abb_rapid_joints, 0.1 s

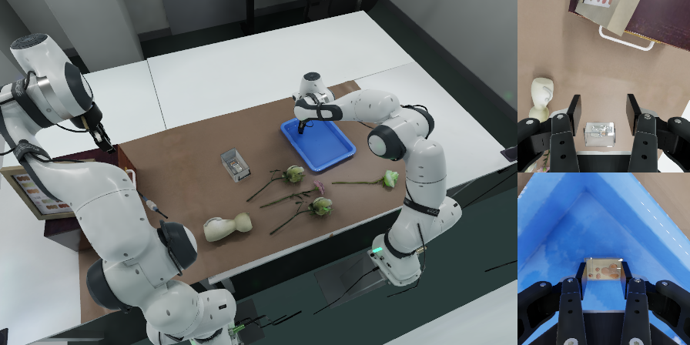R joints 8 34 2 -92 -1 127 -41, 680 -290 18, -1 0 -100, 78 -62 0, 38. L joints -9 1 15 -72 0 73 -93, 515 501 465, -1 0 -100, 98 21 -1, 49. Camera -121 250 1150, 48 -18 -86, -35 -94 0
T_ROB_R: MoveAbsJ [7.5,34.4,2.0,-92.2,-1.5,127.1,-40.6], vmax, fine, tool0;
T_ROB_R: g_MoveTo 38.4;
T_ROB_L: MoveAbsJ [-9.3,0.9,14.8,-72.0,-0.1,73.2,-92.7], vmax, fine, tool0;
T_ROB_L: g_MoveTo 48.5;

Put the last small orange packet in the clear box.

T_ROB_R: MoveAbsJ [8.0,30.0,3.0,-90.0,-1.5,120.1,-41.2], vmax, fine, tool0;
T_ROB_R: g_MoveTo 16.4;
T_ROB_L: g_MoveTo 48.7;
